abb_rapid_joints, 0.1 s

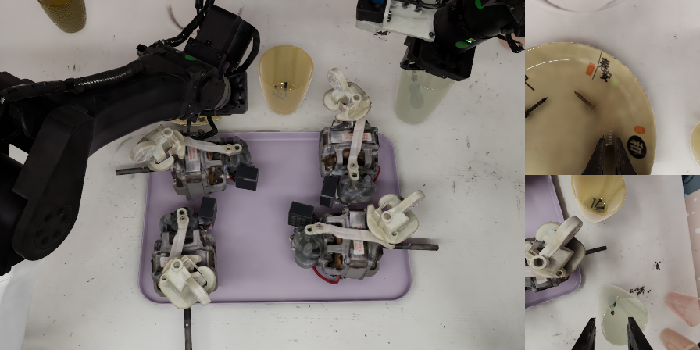R joints 10 108 101 -59 -12 -67, 440 -198 185, 34 26 -90, 93 -24 28, 26. L joints -30 131 94 -22 -13 -26, 492 66 19, 53 -3 -85, -1 -100 3, 7. Camera -2 1 728, 44 -1 -90, -1 -100 0
T_ROB_R: MoveAbsJ [10.0,108.3,101.2,-59.2,-11.7,-66.7], vmax, fine, tool0;
T_ROB_R: g_MoveTo 26.1;
T_ROB_L: MoveAbsJ [-30.0,131.1,94.1,-22.3,-13.2,-25.9], vmax, fine, tool0;
T_ROB_L: g_MoveTo 7.4;

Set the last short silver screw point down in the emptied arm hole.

T_ROB_R: g_MoveTo 26.2;
T_ROB_L: MoveAbsJ [-29.9,130.1,95.1,-24.7,-12.9,-25.9], vmax, fine, tool0;
T_ROB_L: g_MoveTo 3.1;
